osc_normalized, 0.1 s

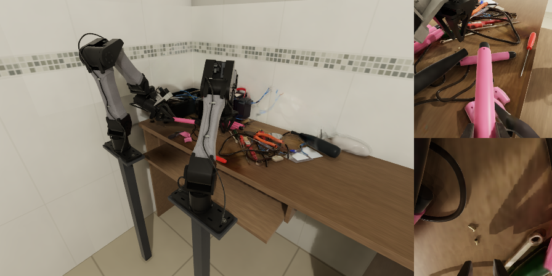R 404 -1 35, -1 1 -100, 100 -9 -1, 21. L 238 179 94, 39 -82 -41, -90 -44 1, 19. Camera -314 -545 490, 64 59 -49, 68 -74 0

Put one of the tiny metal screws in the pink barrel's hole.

[-0.009, 0.017, -0.014, 0.001, -0.002, 0.031, 0.54, 0.000, 0.000, 0.000, 0.000, 0.000, 0.000, 1.00]
